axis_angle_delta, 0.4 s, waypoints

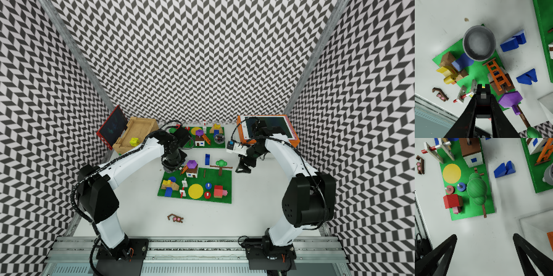R 326 -202 155, 5 43 -90, 95 -29 -8, 91. L 318 97 138, 12 2 -99, 79 -61 8, 20. Camera -47 -54 795, 64 1 -77, 0 -100 -1

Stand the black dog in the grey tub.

right position: 0.0 0.0 0.0; gripper: 9.1
left position: 3.5 3.9 -1.0; rotation: 0.01 -0.05 1.00 21.0; gripper: 0.8
